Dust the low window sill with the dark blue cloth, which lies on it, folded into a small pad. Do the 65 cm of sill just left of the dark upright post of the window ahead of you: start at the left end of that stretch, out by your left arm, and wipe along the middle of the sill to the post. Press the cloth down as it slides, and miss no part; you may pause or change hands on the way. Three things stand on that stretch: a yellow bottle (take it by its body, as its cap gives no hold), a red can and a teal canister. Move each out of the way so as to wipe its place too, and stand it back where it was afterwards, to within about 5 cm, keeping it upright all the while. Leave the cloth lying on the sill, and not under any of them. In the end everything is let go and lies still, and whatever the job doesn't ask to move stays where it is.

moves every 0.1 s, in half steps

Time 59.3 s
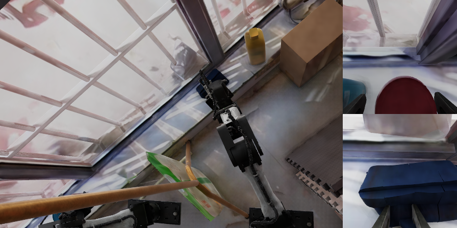C572 R447859338457573553576498565030 L301840223459570559579495561084

R606584487466502487500 L498508500492498500460
R606582489468502487500 L500510502491500498460
R604582488468502487500 L500510502491500498480
R599582483468502487500 L500510502491500498482
R592584480469502489500 L500510502491500498482
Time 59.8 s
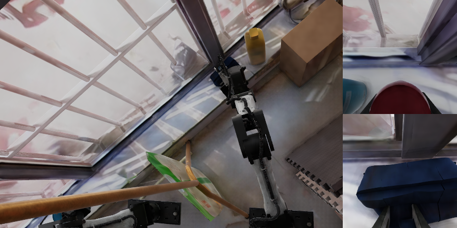C572 R463860350459573554579498562030 L301840223458570559579495561054

R556560477476498493500 L504486507492502502482
R523534476483494498500 L505460513493504504490
R495494479490490502506 L536432531493514504490
R477456491499486506506 L565404548495524503490
R479418489499488506513 L616422567494538501490
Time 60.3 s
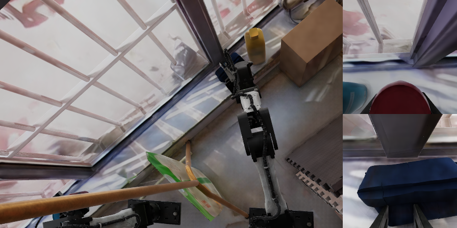C572 R467859353459573554578498562037 L305830227459570559582499557054

R487382487499490506511 L658456578496548499490
R503348479504504509519 L690490593499558494490
R519334467511516514513 L698500599501562494490
R547338464522540522522 L680494612501564498490
R576342482537562526516 L668488619501564504490
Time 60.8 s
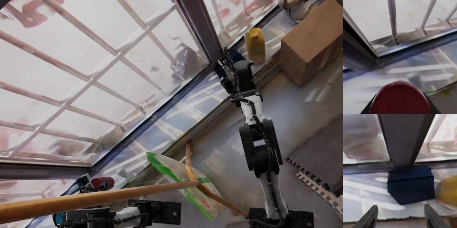C572 R468833348459567562583499556069 L337827245483571568596497526054

R611356527549576525523 L652490631503562503490
R635360567559580523515 L642494633502556501490
R626376583556570518514 L623496638502550500490
R611394572548558513507 L602496638501542504490
R568422544533536511500 L572514623502530508490
